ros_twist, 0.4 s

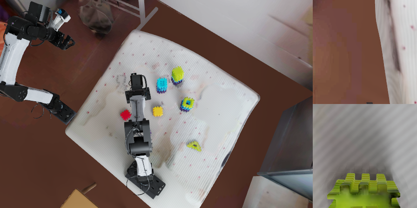R 319 -13 43, 24 28 -93, 74 -67 -1, 81. L 274 352 315, 48 0 -88, 0 -100 0, 94. Camera 30 -353 1234, 25 18 -95, 60 -80 0

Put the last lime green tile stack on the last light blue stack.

right_twist: {linear: {x: -0.001, y: 0.001, z: -0.051}, angular: {x: 0.00, y: 0.02, z: 0.01}}
right_gripper: {position: 0.041}
left_twist: {linear: {x: 0.000, y: 0.000, z: 0.000}, angular: {x: 0.00, y: 0.00, z: 0.00}}
left_gripper: {position: 0.095}
